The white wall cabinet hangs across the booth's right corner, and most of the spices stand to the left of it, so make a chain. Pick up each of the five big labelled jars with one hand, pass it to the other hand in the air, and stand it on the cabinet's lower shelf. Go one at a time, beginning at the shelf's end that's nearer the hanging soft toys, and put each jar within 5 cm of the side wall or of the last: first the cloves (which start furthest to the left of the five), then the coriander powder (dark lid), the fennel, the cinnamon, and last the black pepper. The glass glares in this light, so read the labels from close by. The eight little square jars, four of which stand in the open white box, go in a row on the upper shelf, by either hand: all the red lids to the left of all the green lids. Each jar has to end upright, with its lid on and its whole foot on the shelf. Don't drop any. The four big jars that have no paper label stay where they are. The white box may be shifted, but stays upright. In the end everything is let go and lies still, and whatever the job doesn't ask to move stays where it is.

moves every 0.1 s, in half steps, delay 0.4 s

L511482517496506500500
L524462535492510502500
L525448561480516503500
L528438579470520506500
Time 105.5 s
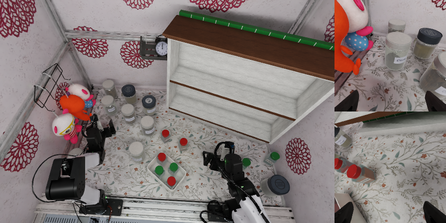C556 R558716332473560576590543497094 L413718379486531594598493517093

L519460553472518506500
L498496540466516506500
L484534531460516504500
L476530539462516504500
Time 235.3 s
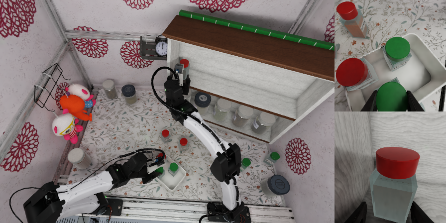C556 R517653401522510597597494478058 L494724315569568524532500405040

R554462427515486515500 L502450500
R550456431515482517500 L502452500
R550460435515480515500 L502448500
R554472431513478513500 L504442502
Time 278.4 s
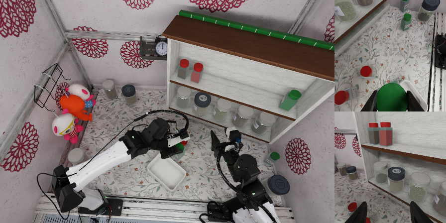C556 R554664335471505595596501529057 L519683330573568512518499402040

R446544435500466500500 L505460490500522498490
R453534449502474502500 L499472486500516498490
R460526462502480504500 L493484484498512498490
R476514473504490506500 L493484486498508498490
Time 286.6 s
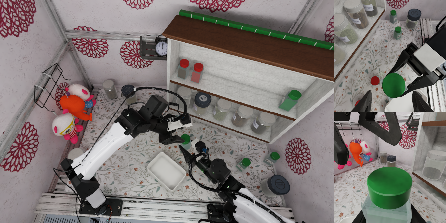C556 R521684332436507576577501564046 L515661333577564504502504400057

R565468514498530498490 L426516502496480504500
R571460512498532500490 L422514506498476504500
R581450511500534502490 L423510512502472500500
R583450511498536500490 L427516514502470500500
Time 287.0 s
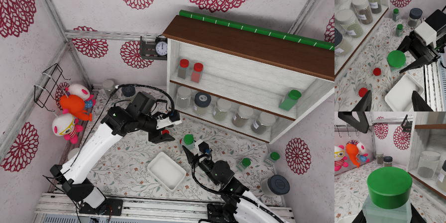C556 R526682332441506580580500559046 L506661333575566506507502400057

R583458511496536498490 L431528516498470500500
R583460509494536498490 L433530518498468500500
R585464509494536498490 L433534520498466498500
R583462507494536498490 L437534518498468498500
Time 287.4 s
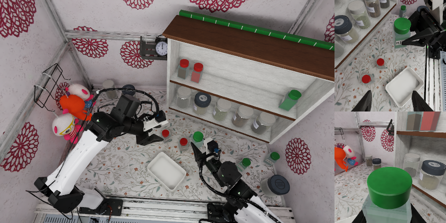C556 R537674333454504589589500546046 L493661332574565516519502402057

R583458507496536500490 L435534518500466498500
R585456507496536500490 L433532520500466498500
R581460507496534500490 L437534520500468498500
R579456508496532500490 L435532520498468498500
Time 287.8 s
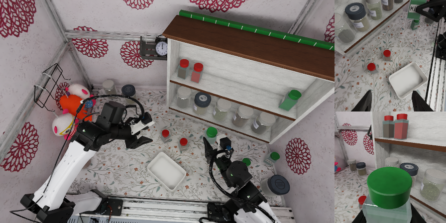C556 R550668335471505596596500529046 L481665333572564527534502406057

R575454508496530500490 L435534518498468498500
R569456508494528500490 L439532515498468498500
R565456510496526500490 L439532511498470496500
R565456512496526500490 L439532513498470496500
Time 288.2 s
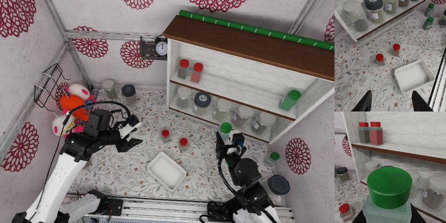C556 R564660336492505600600500508046 L469669334567562541550502413057

R565456514496526500490 L439532513498472496500
R565454516496526502490 L441532511496472496500
R565454518498526502490 L441532511498474496500
R565454520498526502490 L441532511498474496500
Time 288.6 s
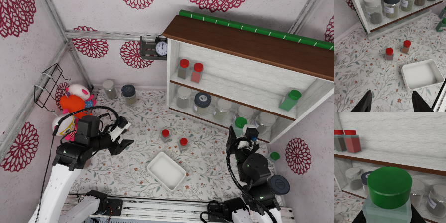C556 R575654338508505600600500492046 L460672334562560551562503422057

R567454522500526500490 L441532511498476496500
R565452524502526500490 L446530509498478496500
R561454523504524500490 L454526509498482498500
R549456519506520500490 L464524506500488498500
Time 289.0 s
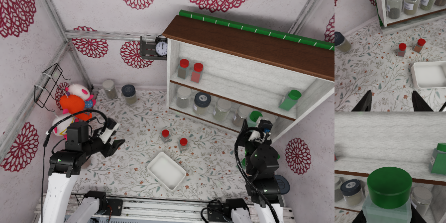C556 R587647341524506597597500476045 L449676335553558562575502434057

R539460510508516500490 L476520507500492498500
R531464510510512499490 L480520507498494498500
R529466514508510500490 L482516507498494500500
R525468517508508500490 L480514505
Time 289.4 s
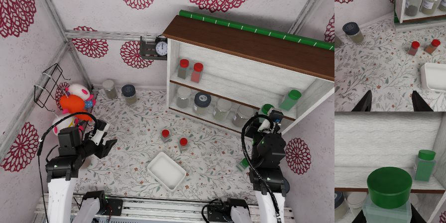C556 R597643345536508593593500464045 L440678336545557569583501445057

R521466513510508499490 L482516505498496500500
R517470513510506499490 L484518505496496500500
R517470511510506499490 L488518503496496500500
R519468509510506499490 L488518505
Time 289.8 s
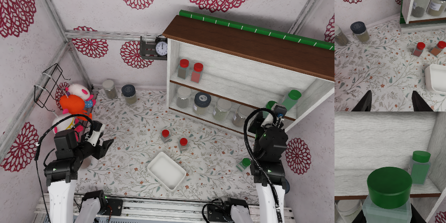C556 R601643348541510591591499459045 L437678336541556572586502449057

R519468511510506499490 L486518505498496498500
R514466505510504499490 L490516505
R510466503510504499490 L494514502
R506468500510502499490 L500512504
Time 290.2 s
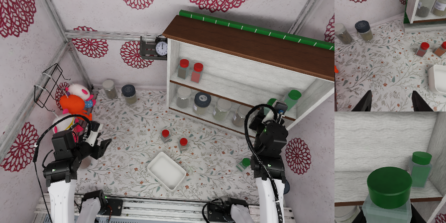C556 R603644351542510590591499458045 L434679336539556573587503452057

R504468500510502499490 L500512504
R504470500508502500490 L500512504
R504470500508502500490 L500514504
R504474498508502500490 L500512502
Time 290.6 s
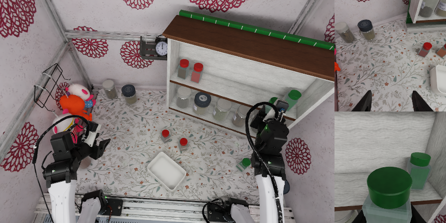C556 R604643352544510589590499456045 L433680336538555574588503453057

R504486498 L498510502
R504496498 L498506502
hold
hold
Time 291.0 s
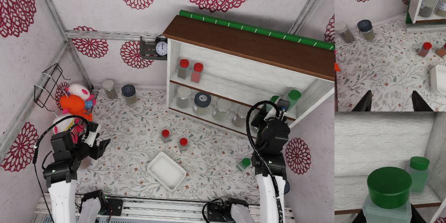C556 R604640352544507590590500456045 L433680336538555574588502453057

hold
hold
R511520519496500500490
R520542539492500500490
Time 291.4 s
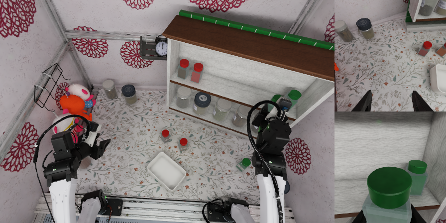C556 R605639352544506589590500456045 L433681337539556573588502452057

R532538562496500500490
R530532570
R524518567502494498490
R513502547506494498490
R506490536508492498490
R504488530508492498490
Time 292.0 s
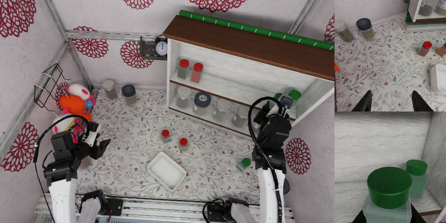C556 R610643359548509587588500452045 L433681337539556573588502452057

R504494530506494498490
R502498528502494498490
R499500526502494498490
R497496518502494498490
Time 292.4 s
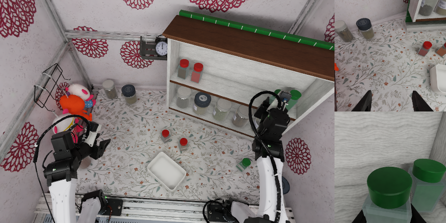C556 R614645365548508588588501452045 L433681337539556573588502452057

R497500514502494498490
R497504514500494498490
R497510516500494498490
R497512514498494498490
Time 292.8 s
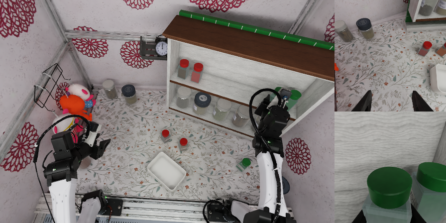C556 R615646368548507588588501452045 L433681337539556573588502452057

R495512512498494498490
R494512508498494498490
R494512508498494500490
R492514508496494500490
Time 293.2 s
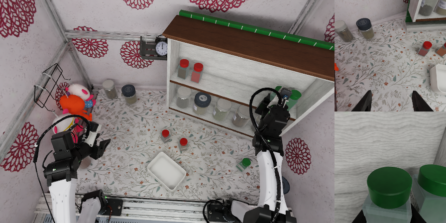C556 R616646370548506588588501452045 L433681337539556573588502452057

R492518508494494500490
R494516508496496500490
R496516506
R496514504
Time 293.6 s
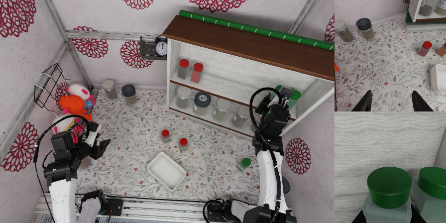C556 R616645370547505588588502453045 L433681337539556573588502452057

R498508502
hold
R498504500
R498504500
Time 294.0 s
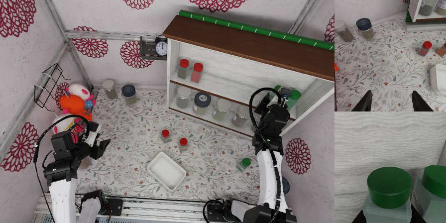C556 R615647370546506589589501454045 L433681337539556573588502452057

hold
hold
hold
R500504500498500500514
R500504500498500500511
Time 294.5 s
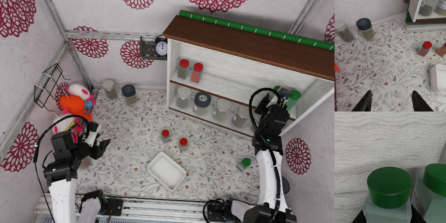C556 R615647370546506589589501454045 L433681337539556573588502452057

R500504500498500500509
hold
hold
hold
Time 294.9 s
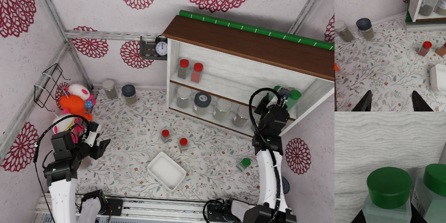C556 R615647371546506589589501454056 L433681337539556573588502452057

R489504481
R476504463496502500500
R466500438
R460494422
R467504412496506500500
R471522413494508502500
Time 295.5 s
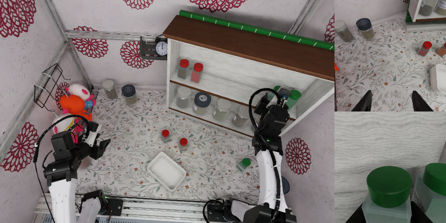C556 R613648368545506589589501455056 L433681337539556573588502452057

R480534433490508503500
R489554441486514505500
R493568442484518507500
R493580438484520509500
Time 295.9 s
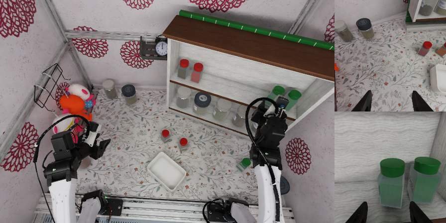C556 R606646355544504590590501455056 L433681337539556573588502452057

R499586440485524511500
R507586446487530511500
R511592451487532511500
R514564463490528509500
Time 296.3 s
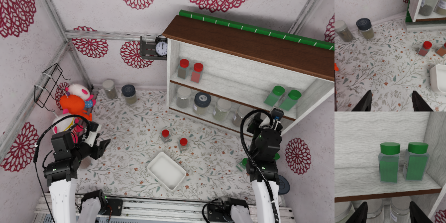C556 R603653347547508588588499453056 L433681337539556573588502452057

R516568465490528509500
R516568463493530510500
R514586459491530511500
R514562467492526508500
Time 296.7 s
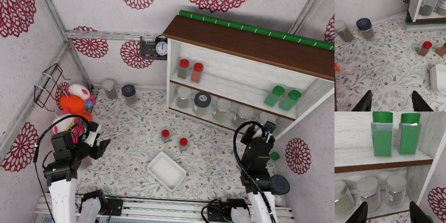C556 R601665340554515583584499445056 L433681337539556573588502452057

R516562467494526508500
R516566465496526508500
R514586461493528510500
R512564467494524506500
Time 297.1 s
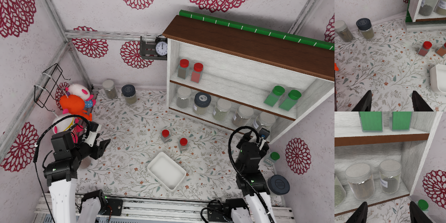C556 R601677337561521576578499437056 L433681337539556573588502452057

R514560469494524506500
R514568469494524506500
R514588465490526509500
R512570471490522507500
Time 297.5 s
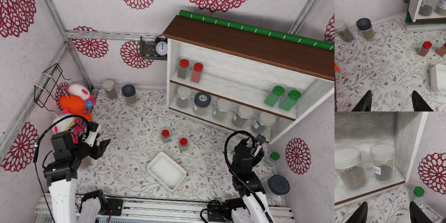C556 R602687333566526570572500431056 L433681337539556573588502452057

R514566471494522506500
R514566471500522506500
R512572471500522506500
R511554477502520506500
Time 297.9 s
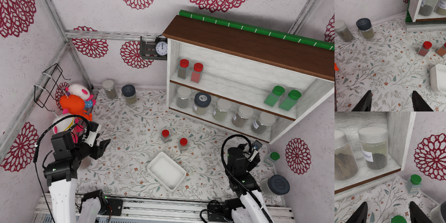C556 R602699331570532563567500426056 L433681337539556573588502452057

R511536483504516504500
R513528485506514502500
R513526485504512500500
R513522487502512500500
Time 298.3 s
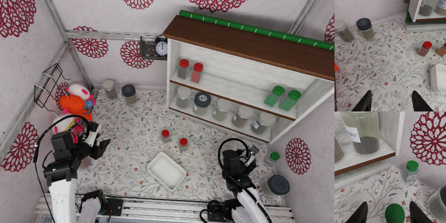C556 R603711328573538557561500421056 L433681337539556573588502452057

R512516491504512500500
R512514491504510498500
R511514489502510498500
R511512489502510498500
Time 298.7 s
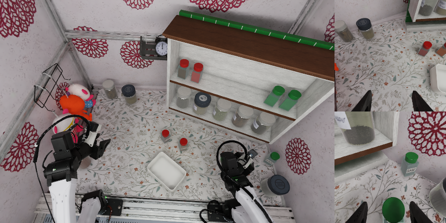C556 R603716327574539555560501420056 L433681337539556573588502452057

R513512489502510498500
R513508489502510498500
R511504489502508496500
R510498491502508496500
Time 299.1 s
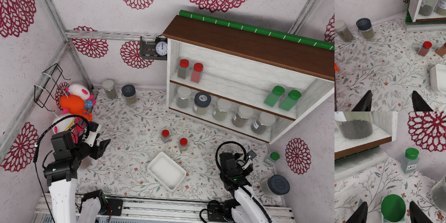C556 R603718327574540555559502419056 L433681337539556573588502452057

R509498489500508496500
R509498489500508496500
R511498489500508496500
R509498489500506496500
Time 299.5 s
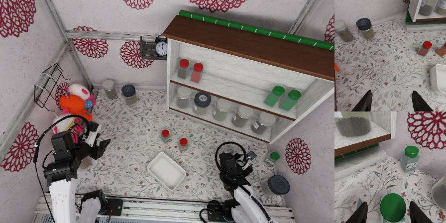C556 R603720327574540554558503419056 L433681337539556573588502452057

R508498492498504496500
R506500492
R504502494
R502502496
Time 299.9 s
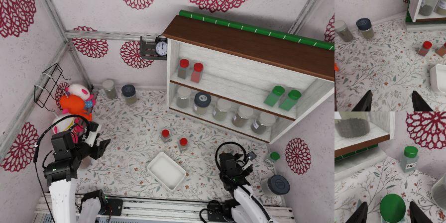C556 R604719326575539553557503418056 L433681337539556573588502452057

hold
hold
hold
hold
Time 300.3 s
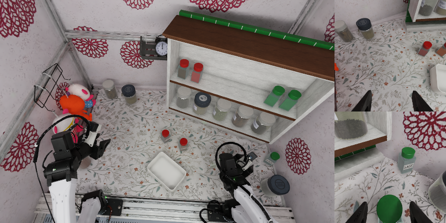C556 R605719325576538552556501417056 L433681337539556573588502452057

R502520502500500502518
R504536504500500502518
R504550508502498502510
R501546516
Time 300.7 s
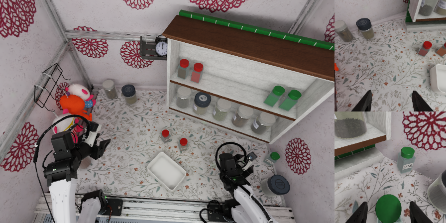C556 R605720325576538552556501417056 L433681337539556573588502452057

R497534522508496504500
R494520528512494505500
R492514531512494505500
R491508525512492505500
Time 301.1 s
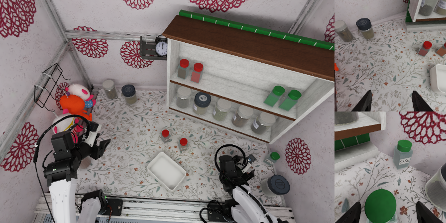C556 R607728323578540548554496416074 L433681337539556573588502452057

R493504524512492505500
R495504522510494505500
R495510522506494504500
R495512522506492504500
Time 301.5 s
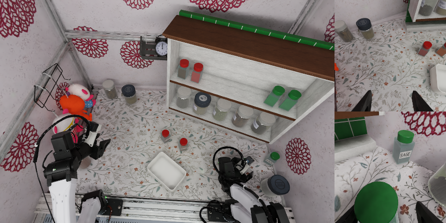C556 R607733324579539548553497415074 L433681337539556573588502452057

R495512522506492504500
R493504522506492504500
R491498525508492504500
R491494521508492504500
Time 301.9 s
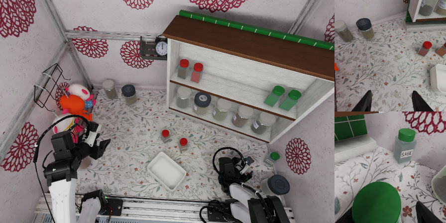C556 R608735324579539548553497415074 L433681337539556573588502452057

R491496517506492504500
R491498515504494504500
R491500515502494504500
R493498512502494504500
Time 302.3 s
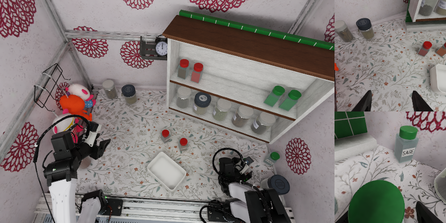C556 R608736325579538549553498415074 L433681337539556573588502452057

R493498510
R494498508
R498496506
R498496504
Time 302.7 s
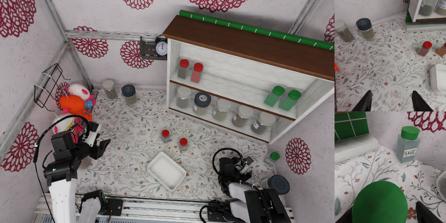C556 R608736326577539550555499416074 L433681337539556573588502452057

R498496504
R500496502
R500496502
R500496502
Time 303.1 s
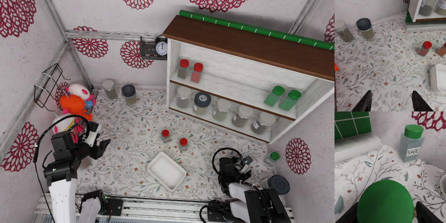C556 R607736326576539551556500417074 L433681337539556573588502452057

hold
hold
hold
hold
R502502498498502500460
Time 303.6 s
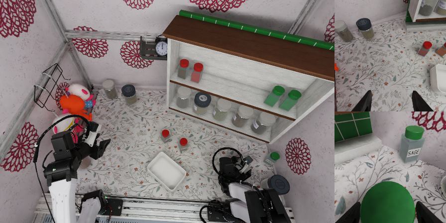C556 R607736327576539552556501417074 L433681337539556573588502452057

R502502498498502500460
R502502498500500500473
R500502498500500500487
R500500500502500500487
R500500498502500500487
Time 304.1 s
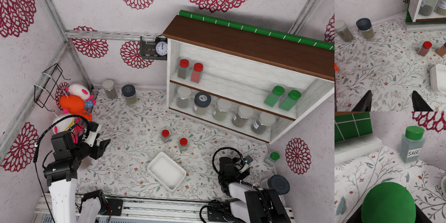C556 R607736327576539552556500417042 L433681337539556573588502452057

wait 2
R500468508504500500490
R499438520508500502490
R495408516506500502490
R494398506500498500490
R488402493488492499490
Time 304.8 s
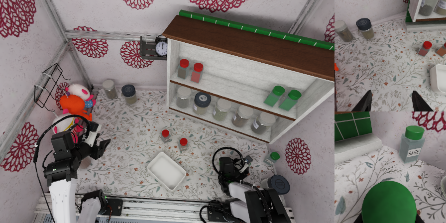C556 R607735327576539552556500417042 L433681337539556573588502452057

R479408487480488497490
R471406492476484495490
R468400496476480495490
R468396498476478495490
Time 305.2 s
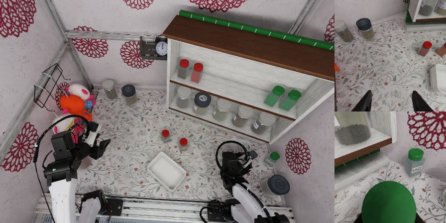C556 R606714331575533557556512418042 L433681337539556573588502452057

R468394500478478495490
R464394504480474493490
R464394506482474493490
R465390510484472495490
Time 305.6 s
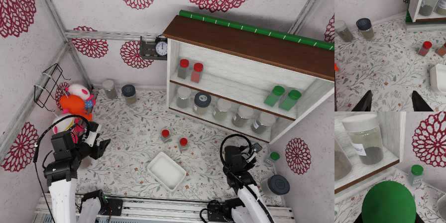C556 R601695333570535562564509423042 L433681337539556573588502452057

R465388514484470495490
R469388520486470495490
R473388526488472495490
R476390537488472495490
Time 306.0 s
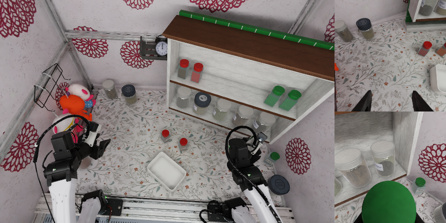C556 R597677335564535569571507430042 L433681337539556573588502452057

R475392549490470495490
R479398561490472495490
R480404571492470496490
R487438559492476496490
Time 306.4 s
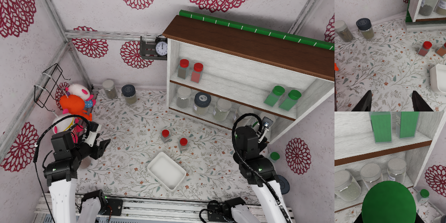C556 R592656340555536576580506440042 L433681337539556573588502452057

R492466539494480498490
R493490520494486498490
R495492516496488498490
R497486516500490498490
